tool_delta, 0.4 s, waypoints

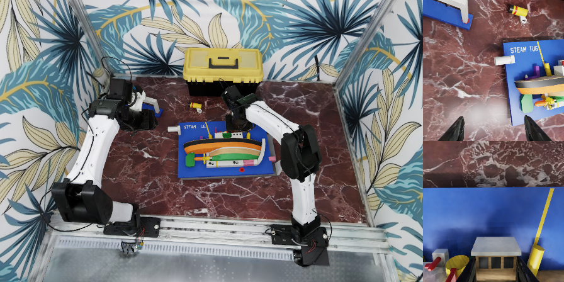R 109 895 571, -1 97 25, 100 0 4, 38. L -222 756 503, 25 88 41, 97 -24 -8, 61. Camera 979, 1 87 50, 100 -1 0

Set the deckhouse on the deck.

R497503499500500500462 L499500500500499499499
